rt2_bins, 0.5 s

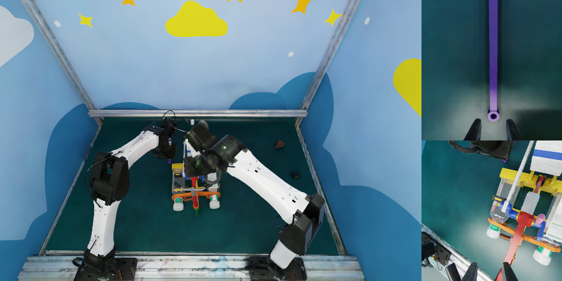R 263 5 251, 24 46 -85, 38 -85 -36, 24. L 465 140 46, 25 2 -97, 5 -100 -1, 25. Camera -99 -61 871, 63 -1 -78, -1 -100 0

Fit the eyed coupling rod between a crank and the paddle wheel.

0 128 128 128 128 128 128 187 134 127 114 124 126 127 186
